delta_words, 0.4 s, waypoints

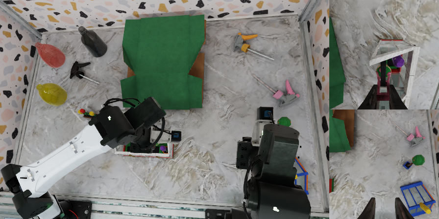R 124 618 82, 5 85 52, 100 0 -9, 30. L -167 714 109, 12 99 0, -6 1 -100, 17. Camera 844, -17 95 27, 98 17 0

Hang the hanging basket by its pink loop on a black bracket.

R right 0 tipaway 0 close 1 L right 4 tipaway 0 close 17
